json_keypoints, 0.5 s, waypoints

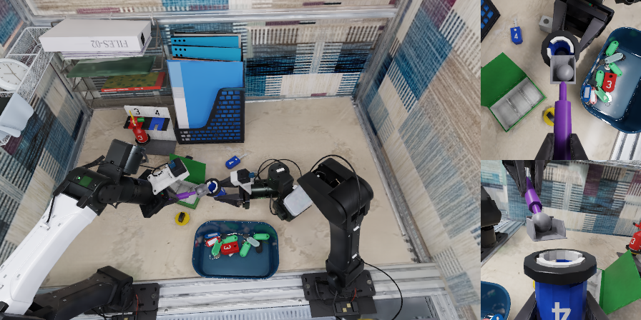R 253 24 137, 0 100 0, 99 0 12, 40. L 200 138 219, 25 -54 -81, -91 -42 0, 16. Camera -148 -19 889, 56 -3 -83, -6 -100 0
{"right": {"points": [252.7, -95.8, 136.8, 223.3, 24.3, 133.2, 282.8, 24.1, 140.2]}, "left": {"points": [169.8, 202.4, 315.5, 183.5, 130.4, 218.8, 215.8, 145.5, 218.8]}}

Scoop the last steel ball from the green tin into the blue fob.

{"right": {"points": [252.6, -95.8, 137.0, 243.1, 24.2, 135.7, 263.0, 24.2, 138.1]}, "left": {"points": [179.6, 187.5, 325.7, 195.8, 130.9, 220.7, 213.8, 139.5, 220.7]}}
